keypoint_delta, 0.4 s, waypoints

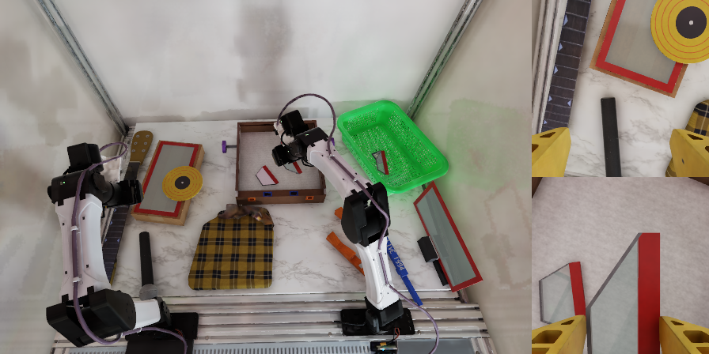R 58 857 613, -21 87 44, 90 0 43, 46. L -394 735 393, -9 91 40, 98 1 19, 60. Camera 986, -1 85 52, 100 1 0

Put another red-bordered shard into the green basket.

R499507502511501503490501493 L500500500505500500496500499
